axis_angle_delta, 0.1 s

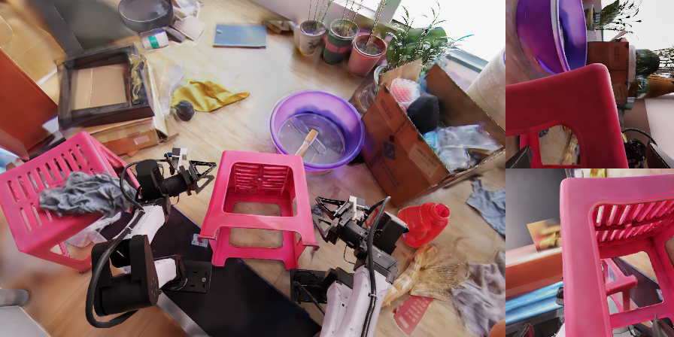R 201 -170 289, 63 73 -25, -29 -8 -95, 86. L 304 155 265, 53 -84 -15, 1 -17 99, 85. Camera -25 16 1001, 43 1 -90, 7 -100 2

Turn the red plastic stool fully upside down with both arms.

right position: -0.6 0.5 0.6; rotation: 0.62 -0.72 0.30 5.3; gripper: 8.4
left position: -1.3 0.2 1.4; rotation: -0.76 0.59 0.26 7.8; gripper: 8.4
